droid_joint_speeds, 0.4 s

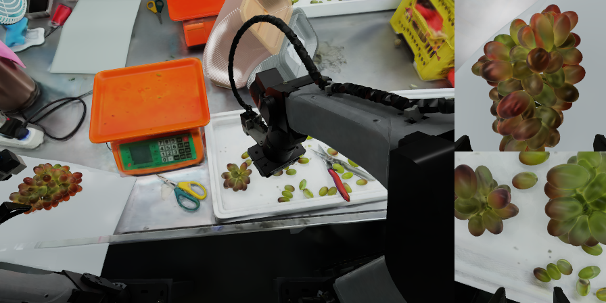R joints 19 99 60 -53 -4 -11, 265 -105 113, -4 7 -100, 50 -86 -8, 36. L joints 61 109 72 -54 22 112, 220 470 117, 32 -21 -92, -75 -64 -12, 93. Camera 50 -29 654, 43 3 -90, -1 -100 -4

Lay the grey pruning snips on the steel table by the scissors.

[-0.50, -0.03, -0.07, 0.03, 0.05, -0.19, 0.63, -0.02, -0.11, 0.03, -0.13, 0.00, -0.02, 0.00]
